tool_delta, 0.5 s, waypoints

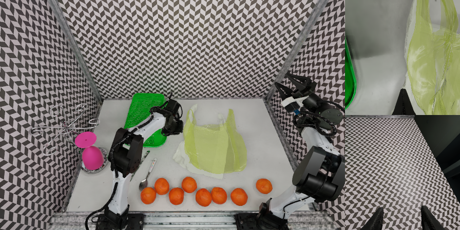R 409 447 521, -73 -30 62, 26 -95 -15, 50. L 20 822 538, 35 91 21, 93 -33 -14, 0. Camera 903, -1 78 63, 100 1 0

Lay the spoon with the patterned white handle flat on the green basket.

R501500500500500500500 L487496434499500503500
